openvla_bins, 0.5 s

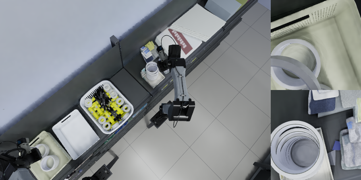R 167 -169 993, -24 -15 96, 88 -45 15, 36. L -574 358 880, -18 -4 98, 90 -41 15, 9. Camera 1083, 0 -30 -95

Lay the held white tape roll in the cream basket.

128 128 128 128 128 128 100 128 129 128 128 128 128 0
